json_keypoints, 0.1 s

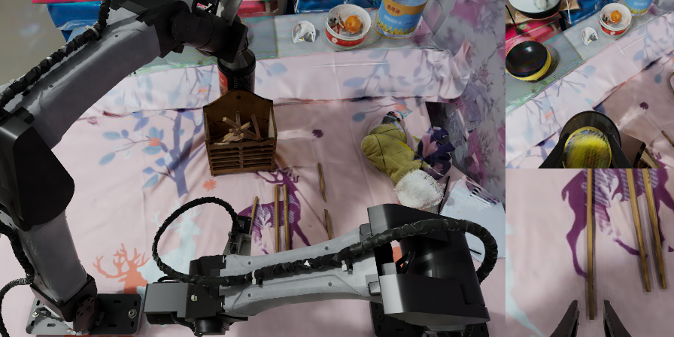R 65 31 47, 42 -9 -90, -17 -99 2, 26. L 450 40 249, 60 -36 -71, -51 -86 0, 35. Camera -89 -3 733, 48 1 -87, 1 -100 -1
{"right": {"points": [15.5, 41.0, 156.0, 69.3, 53.0, 47.0, 61.7, 8.0, 47.8]}, "left": {"points": [378.1, 83.1, 334.5, 436.5, 16.8, 248.9, 464.3, 63.7, 248.9]}}

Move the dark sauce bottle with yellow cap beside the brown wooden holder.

{"right": {"points": [15.8, 40.8, 155.9, 69.7, 53.1, 46.8, 61.9, 7.2, 47.7]}, "left": {"points": [382.4, 88.0, 366.3, 450.0, 35.0, 281.9, 460.4, 52.2, 281.8]}}
